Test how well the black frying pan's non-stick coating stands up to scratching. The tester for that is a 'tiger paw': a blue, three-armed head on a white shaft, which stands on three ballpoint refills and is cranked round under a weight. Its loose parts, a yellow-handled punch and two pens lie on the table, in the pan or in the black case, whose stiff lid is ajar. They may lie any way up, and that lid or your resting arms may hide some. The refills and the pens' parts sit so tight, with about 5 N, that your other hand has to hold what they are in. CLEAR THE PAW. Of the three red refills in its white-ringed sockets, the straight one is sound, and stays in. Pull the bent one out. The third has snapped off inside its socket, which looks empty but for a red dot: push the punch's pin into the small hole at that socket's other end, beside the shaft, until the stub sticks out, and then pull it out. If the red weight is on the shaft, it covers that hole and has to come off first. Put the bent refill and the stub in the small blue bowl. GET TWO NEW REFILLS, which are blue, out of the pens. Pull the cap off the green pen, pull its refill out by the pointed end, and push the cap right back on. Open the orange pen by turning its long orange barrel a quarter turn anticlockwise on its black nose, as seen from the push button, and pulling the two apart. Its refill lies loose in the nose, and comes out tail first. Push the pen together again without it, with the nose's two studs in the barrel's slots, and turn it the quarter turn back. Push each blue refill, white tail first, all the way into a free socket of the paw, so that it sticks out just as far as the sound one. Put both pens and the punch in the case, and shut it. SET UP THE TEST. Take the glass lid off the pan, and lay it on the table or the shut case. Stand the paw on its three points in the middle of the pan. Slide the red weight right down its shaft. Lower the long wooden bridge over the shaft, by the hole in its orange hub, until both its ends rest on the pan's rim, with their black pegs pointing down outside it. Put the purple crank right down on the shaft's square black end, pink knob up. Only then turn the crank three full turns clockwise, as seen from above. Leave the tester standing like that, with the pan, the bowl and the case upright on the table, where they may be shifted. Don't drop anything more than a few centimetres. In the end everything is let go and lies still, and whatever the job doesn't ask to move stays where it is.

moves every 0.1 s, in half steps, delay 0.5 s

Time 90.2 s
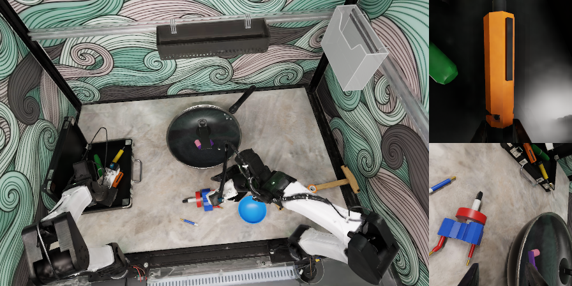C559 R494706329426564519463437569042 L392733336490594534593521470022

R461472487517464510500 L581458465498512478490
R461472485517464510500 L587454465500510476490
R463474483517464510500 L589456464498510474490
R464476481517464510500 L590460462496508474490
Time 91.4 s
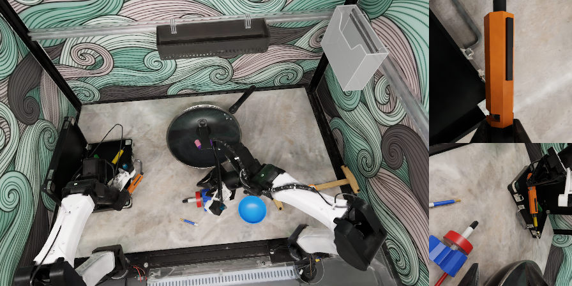C559 R484700324418556497447425539042 L418720325516595527588498453022

R487492491504488502500 L567464474500504478490
R491496491502490502500 L567466472498504478490
R493496493500492500500 L569466470496504476490
R493498493500494500500 L581462465496506474490
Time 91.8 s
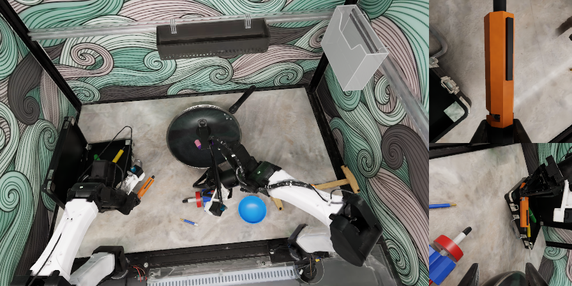C559 R482699323417555491446422531042 L429718320527593523585488448022

R492498495 L565464473498502476490
R494498496 L564464477498502476490
R496498498 L564464481500502476490
L568466482500504476490
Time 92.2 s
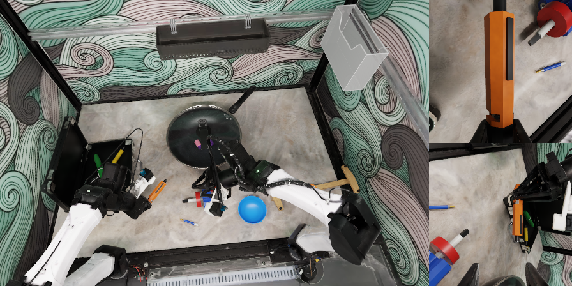C559 R481698322417554489445421527042 L442715315538590518579478442022

L562466483502502476490
L543470494502498482490
L535472495503498484490
L530474497503498484490
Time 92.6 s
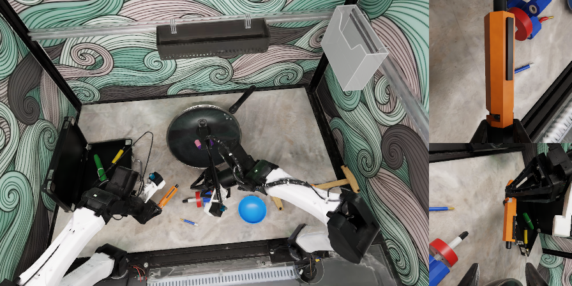C559 R480698322417554488445421526042 L450713310546588514574471440022

L531474495503500484490
L526476496503500486490
R494502499 L520478500505500488490
R490506497 L514480501505498490490
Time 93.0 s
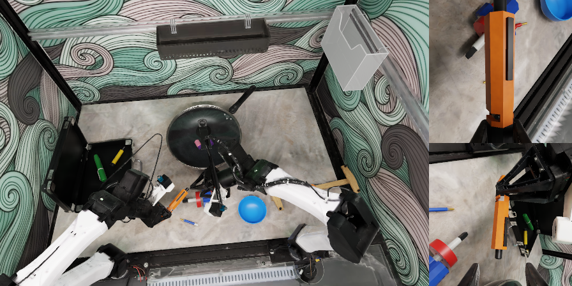C559 R480698321417554488445421526042 L458711308552584511570464438022

R486508497 L510482503505498492490
R484506499 L508482503505500492490
R488504505 L506482503505500492490
R493502507 L506482503507500493490
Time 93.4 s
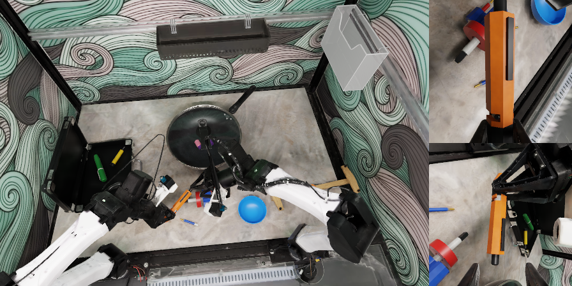C559 R480699321417554487444421526042 L461710307555583510569462438022

R497502512502506500500 L506484503504500494490
R499502512502506500500 L504488502
R499504510502506500500 L504494502
R499502510502506500500 L502494502
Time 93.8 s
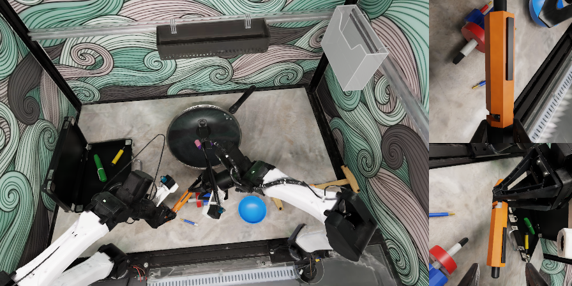C559 R478699319417554485444421525042 L461709307556582510568461438022

R499504510 L502494502
R501506506 L502496502
R502506504 L502496502
R504506500 L502494502
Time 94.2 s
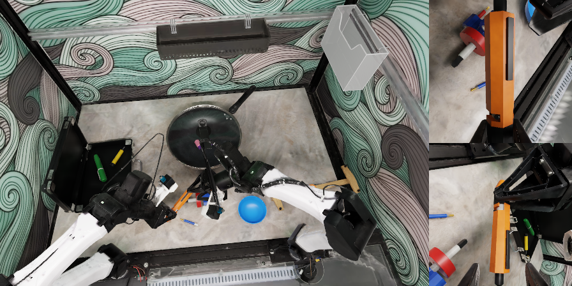C559 R477699319417554485444421525042 L461708307557581512568461438022

R504508498 L502496502
R504508498 L502496502
R502504498
hold
